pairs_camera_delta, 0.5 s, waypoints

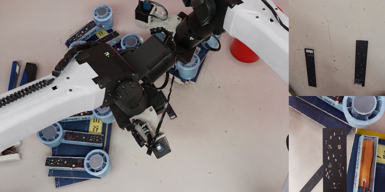R 51 -105 656, -40 24 88, 39 -83 40, 19. L 4 46 630, 25 36 90, -86 51 4, 43. Camera 711, 1 -44 -90

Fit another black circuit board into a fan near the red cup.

R: position x=+8 y=-4 z=+10 rotation rx=-1.8 ry=+8.9 rz=+7.1 grip=-19 | L: position x=-12 y=+16 z=+15 rotation rx=-2.1 ry=-11.1 rz=+2.1 grip=+1
